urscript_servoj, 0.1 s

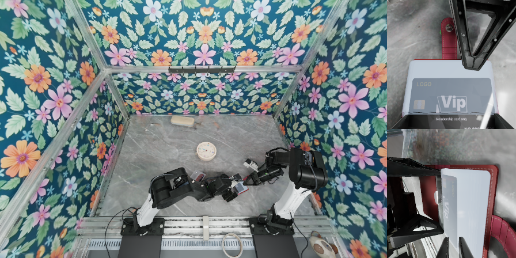R joints -13 107 46 -59 -47 -46, 197 -226 34, -18 79 -59, 23 -55 -81, 12. L joints -68 119 55 27 -2 -1, 189 -154 17, 32 -72 -62, -91 -41 -1, 84. Camera -110 62 911, 62 0 -78, 0 -100 0
servoj([-0.2240, 1.8745, 0.8085, -1.0285, -0.8277, -0.7951]) # right
rq_move(223) # right
servoj([-1.1891, 2.0814, 0.9533, 0.4670, -0.0393, -0.0182]) # left
rq_move(29) # left

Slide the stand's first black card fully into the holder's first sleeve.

servoj([-0.2192, 1.9137, 0.7935, -0.9713, -0.8111, -0.7985]) # right
rq_move(225) # right
servoj([-1.1893, 2.0538, 0.9865, 0.3575, -0.0343, -0.0250]) # left
rq_move(84) # left
